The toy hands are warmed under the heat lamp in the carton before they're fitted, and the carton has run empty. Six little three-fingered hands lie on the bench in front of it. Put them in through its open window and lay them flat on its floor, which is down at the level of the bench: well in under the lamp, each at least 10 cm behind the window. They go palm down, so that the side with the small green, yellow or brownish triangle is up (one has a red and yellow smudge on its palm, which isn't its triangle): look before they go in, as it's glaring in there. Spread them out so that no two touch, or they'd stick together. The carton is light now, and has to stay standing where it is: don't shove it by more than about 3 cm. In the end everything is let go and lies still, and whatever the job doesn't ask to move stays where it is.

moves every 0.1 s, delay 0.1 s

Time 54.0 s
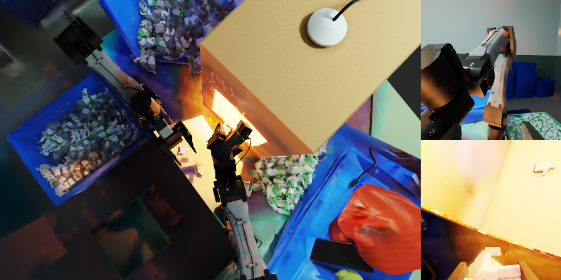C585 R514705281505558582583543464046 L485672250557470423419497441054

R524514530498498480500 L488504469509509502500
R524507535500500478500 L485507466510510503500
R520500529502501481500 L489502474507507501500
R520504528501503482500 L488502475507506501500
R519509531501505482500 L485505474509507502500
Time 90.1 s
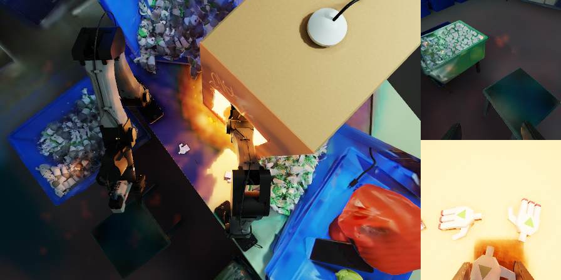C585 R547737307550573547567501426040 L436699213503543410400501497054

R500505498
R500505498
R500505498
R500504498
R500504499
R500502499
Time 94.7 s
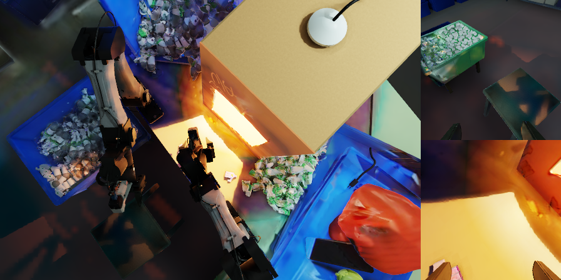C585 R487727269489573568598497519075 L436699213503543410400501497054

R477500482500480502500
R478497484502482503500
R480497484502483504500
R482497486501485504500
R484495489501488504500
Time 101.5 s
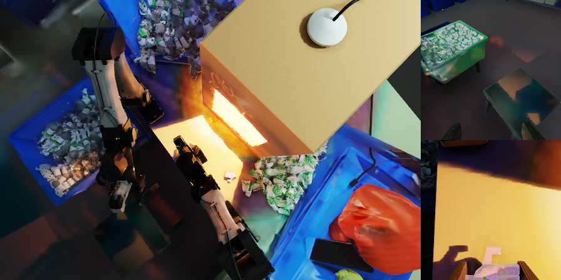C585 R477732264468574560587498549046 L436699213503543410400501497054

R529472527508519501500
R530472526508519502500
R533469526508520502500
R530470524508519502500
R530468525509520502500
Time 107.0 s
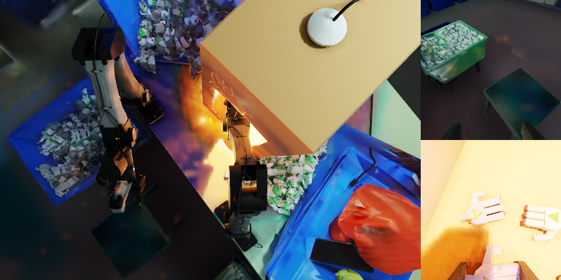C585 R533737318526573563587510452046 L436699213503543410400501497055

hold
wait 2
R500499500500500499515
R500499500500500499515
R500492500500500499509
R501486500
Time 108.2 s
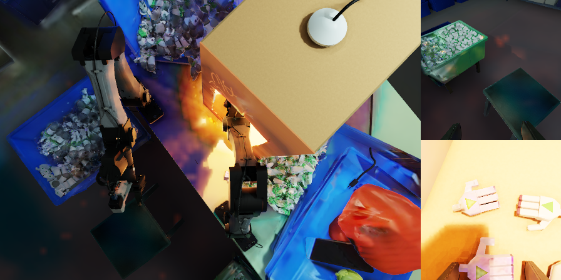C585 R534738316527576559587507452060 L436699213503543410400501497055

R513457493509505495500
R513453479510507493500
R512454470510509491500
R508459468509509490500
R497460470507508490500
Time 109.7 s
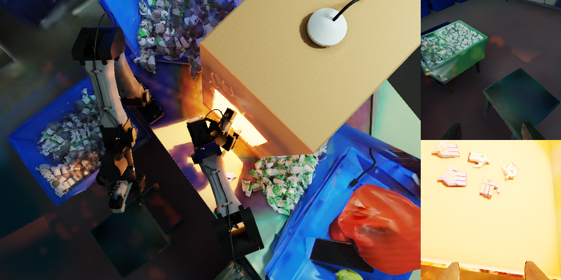C585 R522720281559566546577470444060 L436699213503543410400501497055

R488470469509501504500
R494478475507501503500
R495488473505500504505
R495494468503498506505
R493497459502496507500
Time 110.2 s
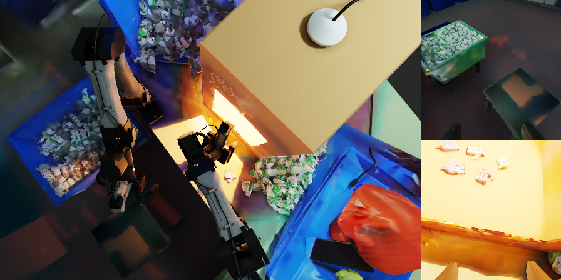C585 R518715269557567548579474444063 L436699213503543410400501497055

R493494473503497507500
R493498473503497508500
R493504468502496509500
R492507461501494510500
R492508461502494511505
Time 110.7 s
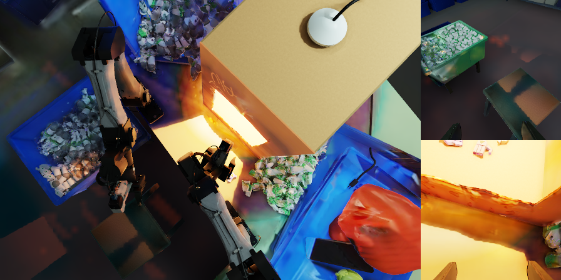C585 R516718255548571551584481449064 L436699213503543410400501497055

R494511461502494512505
R496511466501495511500
R500512471501496509500
R502512477501497508500
R504511480502497506500
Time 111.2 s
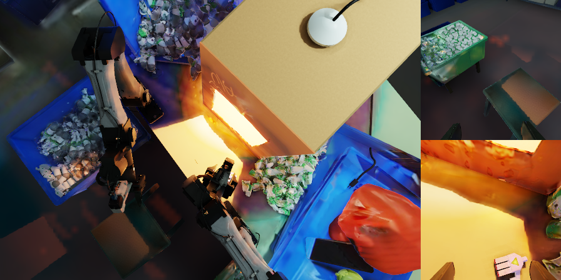C585 R515724241534576555589491456069 L436699213503543410400501497055

R502508485502498505500
R501504490502498504500
R502502493502499503500
R503502495502499503500
R504502495502499502500
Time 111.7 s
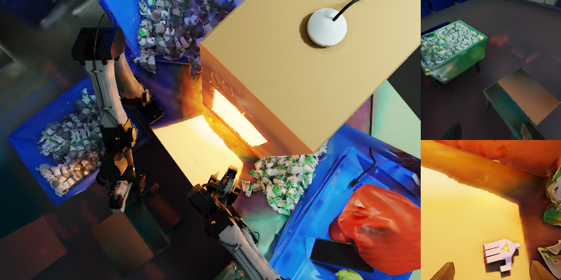C585 R517728235529578556591496458069 L436699213503543410400501497055

R504502496
R504502497
R504502497
R503501498503499501500
R502498500
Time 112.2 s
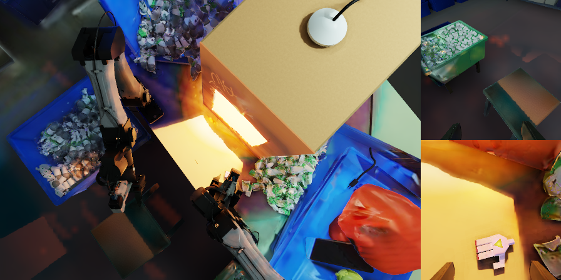C585 R519730233528578556591497458069 L436699213503543410400501497055

R501497501
R500496502
R500497501
R500497502
R501497501
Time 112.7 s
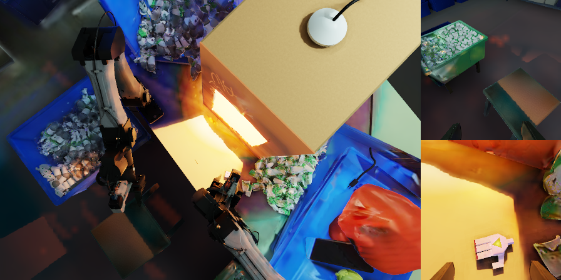C585 R519731233527578557591499458069 L436699213503543410400501497055

R501498501
hold
hold
hold
R502502502
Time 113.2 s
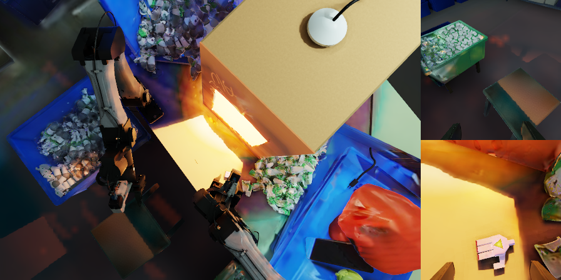C585 R519730233527577558591499459069 L436699213503543410400501497055

R504506503
R505509504
R505510504
R504510503
R503510503
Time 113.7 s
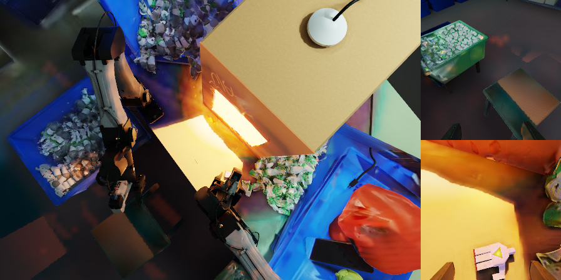C585 R520732235527575560591501458069 L436699213503543410400501497055

R502512502497499500500
R501513502496499500500
R500513501496499500500
R500512501497499500500
R500509500497499501500
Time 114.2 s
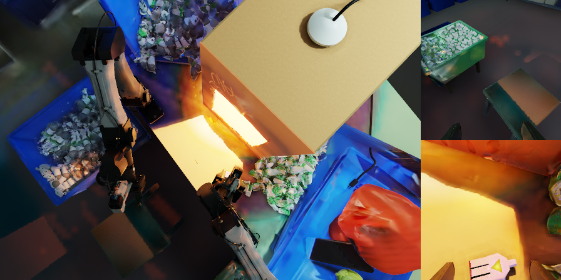C585 R521736237528575560591500458069 L436699213503543410400501497055

R500508500497499501500
R499509501
R499509501
R500509499497499501500
R499506499
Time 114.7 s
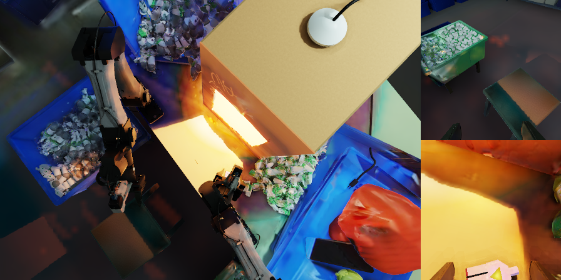C585 R522738238529575559591498458069 L436699213503543410400501497055

R498504499
R497503499
R497503499
R497503499
R498502500
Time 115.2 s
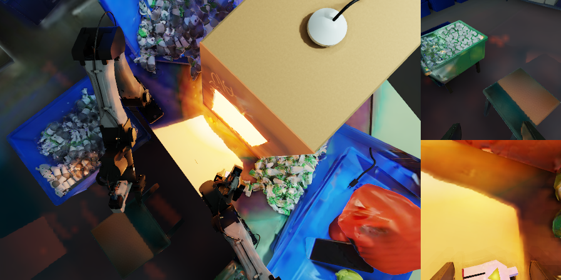C585 R522739237529576558591497459069 L436699213503543410400501497055

hold
hold
hold
R500500500500500500495
R500500500500500500495
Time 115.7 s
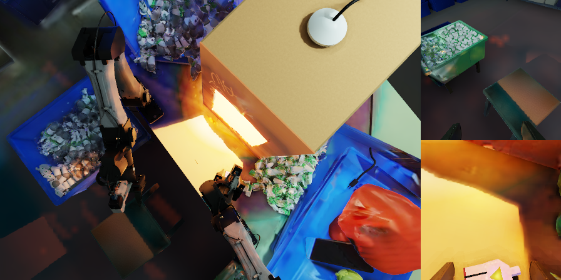C585 R522740237527577558591498459068 L436699213503543410400501497055

R500500500500500500490
R500500500500500500490
R500500500500500500490
R500500500500500500490
R501500500500500500490
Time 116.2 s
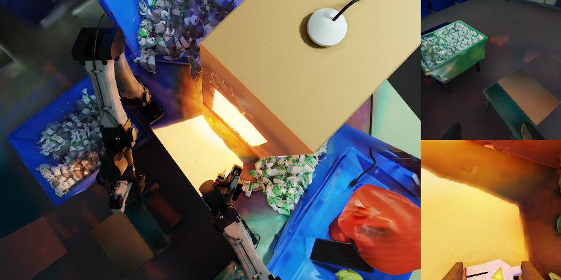C585 R522740237527577558591499459051 L436699213503543410400501497055

R501500500500500500490
R500500500500500500490
R500499500500500500495
R500499500500500500495
R500496500500500500495
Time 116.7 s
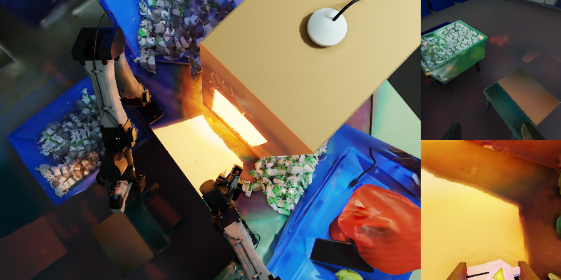C585 R522740237527577557591499458047 L436699213503543410400501497055

R500492500500500500505
R499482501
R496473504
R481458518505501504500
R467447530508502508500
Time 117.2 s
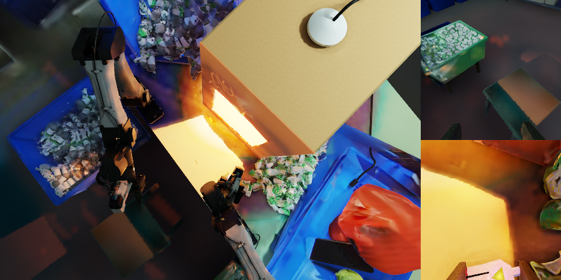C585 R523737235530579554591494459047 L436699213503543410400501497055

R468445545509508507500
R478450552509513504500
R490460552509515501500
R501466548510515500500
R506469546510515499500
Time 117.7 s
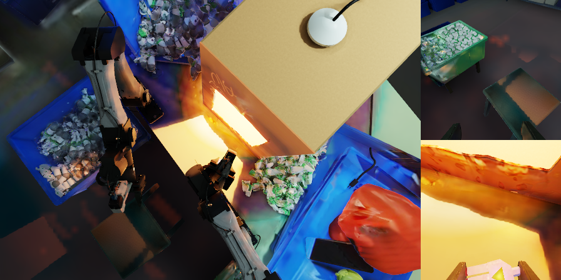C585 R514721251531577555587500451047 L436699213503543410400501497055

R504474537509511499500
R506475538509511499500
R508475541510511499500
R510472547511512498500
R508476537510510498500
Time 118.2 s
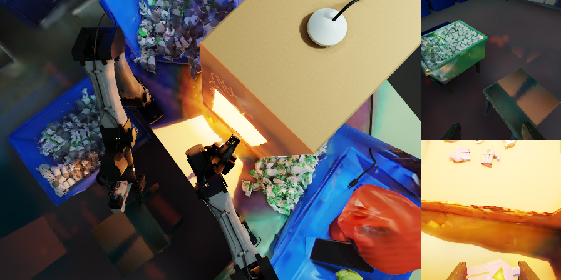C585 R517715265540573555580502440047 L436699213503543410400501497055

R513480536510510498500
R518482539511511498500
R523483544512512497500
R517485533509509497500
R521492528507508497500
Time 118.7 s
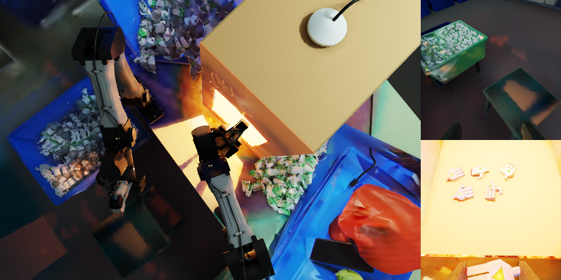C585 R523712279548567556571508430047 L436699213503543410400501497055

R525498529507508498500
R531504532506509498500
R523502525504507498500
R524503522503506498500
R527502524504507499500
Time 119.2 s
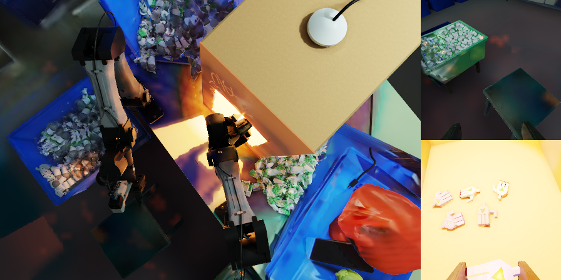C585 R533716288555564554563511423047 L436699213503543410400501497055

R534506525504508499500
R525505520503506500500
R525506517500509499500
R528506517500512499500
R530505516500514498500
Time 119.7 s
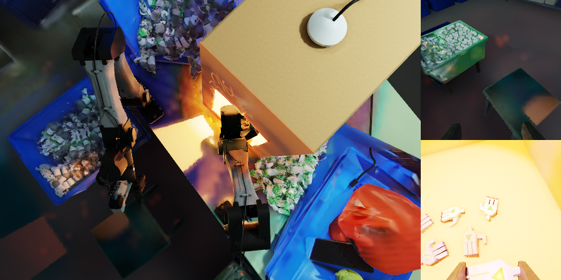C585 R545721293561563548554511417047 L436699213503543410400501497055

R532510509499519498500
R531513507498522497500
R523507508501518497500
R521506504503517498500
R519503500503515498500
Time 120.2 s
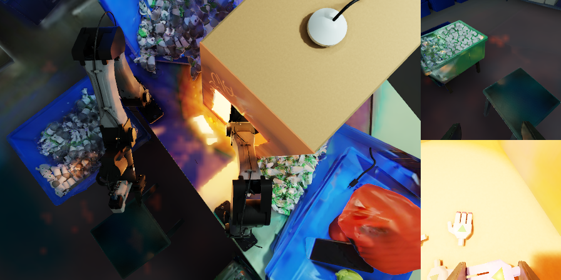C585 R556730294569567528537501407047 L436699213503543410400501497055

R519505500503514498500
R516504500502512498500
R510505503503508498500
R506504506504506498500
R504504507504504497500
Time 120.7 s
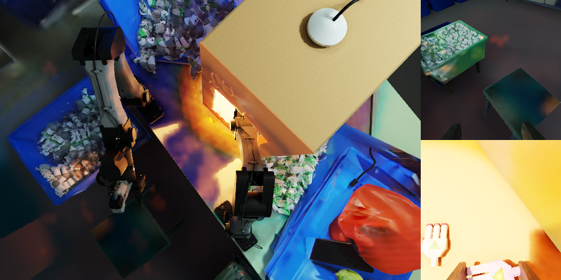C585 R560734291572568518526498403047 L436699213503543410400501497055

R504505507504503497500
R504502507504503497500
R504504504502503497500
R504507503502503497500
R504507503502503498500
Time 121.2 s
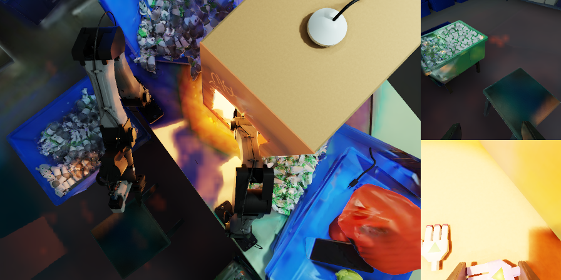C585 R561736292572567519525501403047 L436699213503543410400501497055

R503505501501503498500
R503503500501502498500
R503502501501502498500
R504502500501502498500
R503502499500502498500
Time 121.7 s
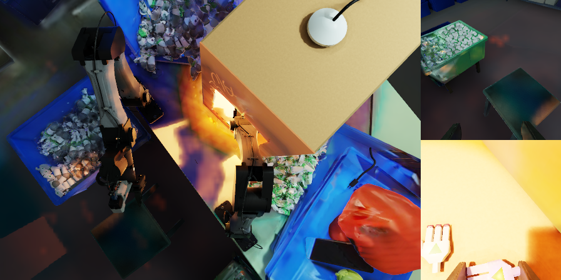C585 R561737293572567519524502403047 L436699213503543410400501497055

R503502499500502498500
R503502499500502498500
R503501500
R502500501
hold
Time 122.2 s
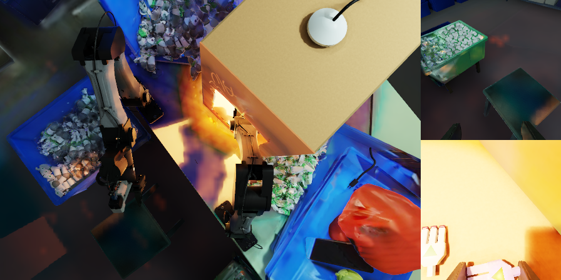C585 R561738293573566518523501403047 L436699213503543410400501497055

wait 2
R500499502
R500499502
R500499502
R500499502
R500499502
R500499502501500500515
R500498502501500500515
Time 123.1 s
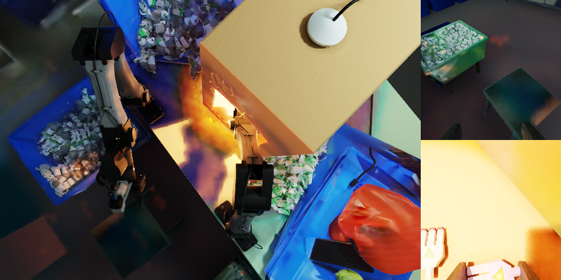C585 R562738292574565518522501403050 L436699213503543410400501497055

R499492501500500500509
R499485501
R499480501
R499476501
R499476502503500500500
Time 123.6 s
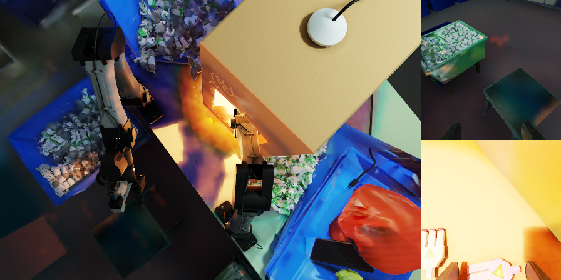C585 R562737292574566516522498403061 L436699213503543410400501497055

R499475503504500500500
R493475502506500495500
R487474501508500490500
R485471511512494493500
R482469520514488499500
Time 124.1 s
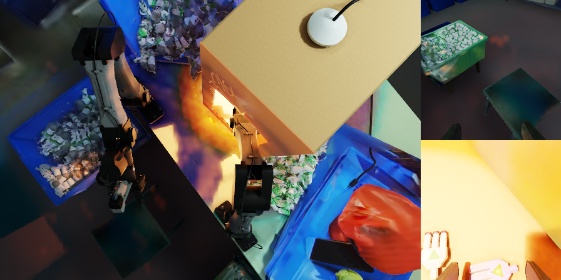C585 R561734294576562517522500402061 L436699213503543410400501497055

R479464511512482503500
R472462501509478504500
R462466490505478503500
R454472486502479502500
R451477484501481501500
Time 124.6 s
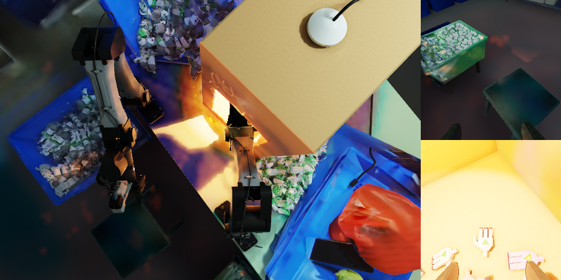C585 R553721298570557543538520410061 L436699213503543410400501497055

R464485487501486501500
R465485487501489500500
R463485484500490500500
R456483481500490499500
R466483484502493499500
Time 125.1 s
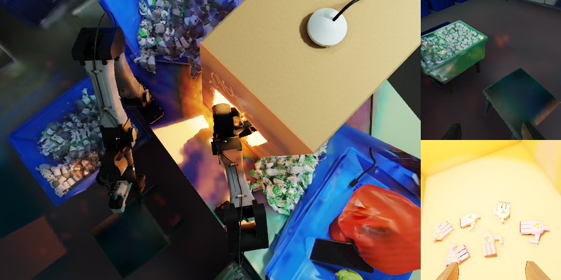C585 R538715295562557554553521418061 L436699213503543410400501497055

R469483482501495498500
R469484478499496497500
R465480479500496497500
R464473481501495497507
R465466482501494496507
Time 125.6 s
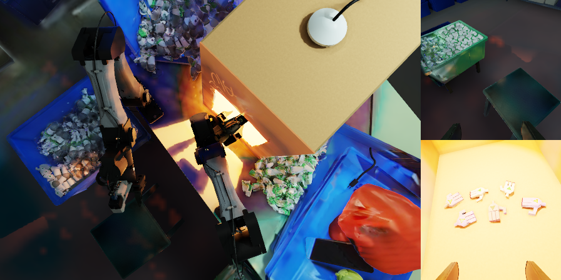C585 R524713288560559555561511421063 L436699213503543410400501497055

R474468488503496497500
R479469484503494498500
R484472479500493498500
R483473476499492498500
R485476479500492499500
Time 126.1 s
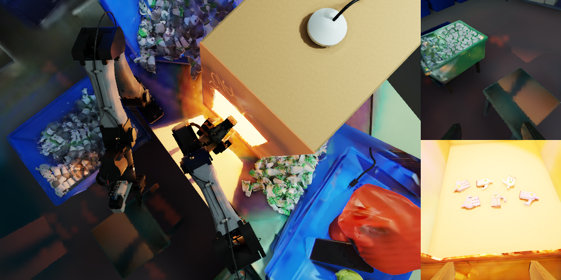C585 R515707280559559556568502427068 L436699213503543410400501497055

R489481487502495500500
R492484487502496501500
R494486486501495500500
R493486485501495501500
R495488485500495500500
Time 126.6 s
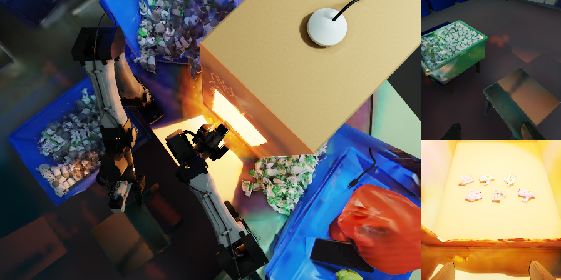C585 R511703276556559558572500431068 L436699213503543410400501497055

R495492484499495500500
R496494484498495500500
R496495484498495500500
R496497485498495500500
R497499487498496500500
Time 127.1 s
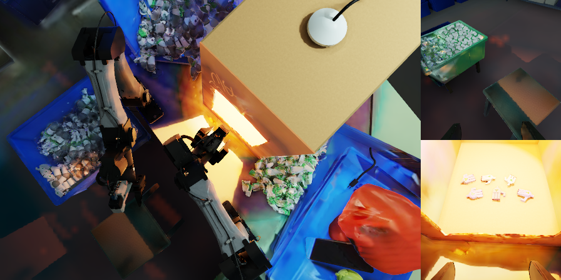C585 R510700273554559559574499433068 L436699213503543410400501497055

R498500488498497500500
R499501489498497500500
R499500490499497501500
R499500490499497501500
R499500490499497501500
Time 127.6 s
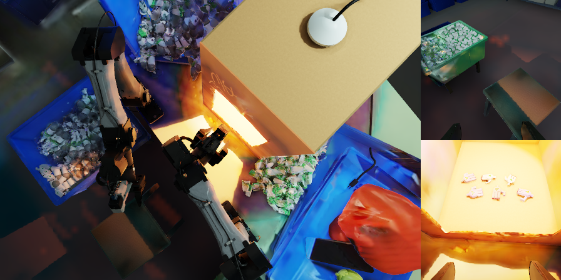C585 R510700272554560560575498434068 L436699213503543410400501497055

R499500492
R499502495
R500502497
R500502498
hold
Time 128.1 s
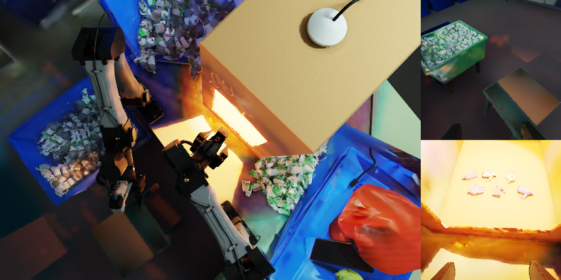C585 R509700270552561560576499435068 L436699213503543410400501497055

hold
hold
hold
hold
hold
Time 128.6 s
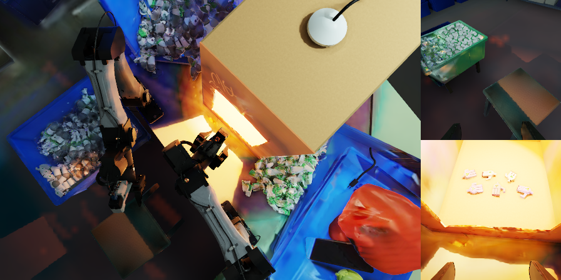C585 R509700270552561560577499436068 L436699213503543410400501497055

hold
hold
hold
hold
hold
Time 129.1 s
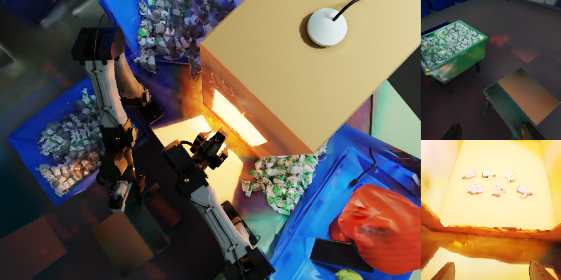C585 R509700270552561560577499436068 L436699213503543410400501497055

hold
hold
hold
hold
hold
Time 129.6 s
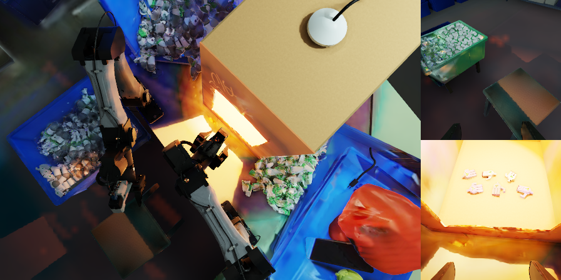C585 R509700270552561560577499436068 L436699213503543410400501497055

done
